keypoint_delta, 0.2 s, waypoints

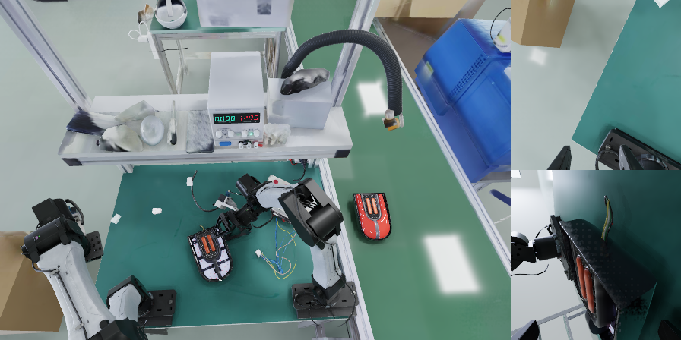R -101 886 296, -73 45 -50, 39 89 23, 94. L -459 762 197, -32 94 6, 86 27 44, 40. Camera 945, 1 85 53, 100 -1 0

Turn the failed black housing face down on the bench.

R489506490497496502501504504 L500500500504501502496498498
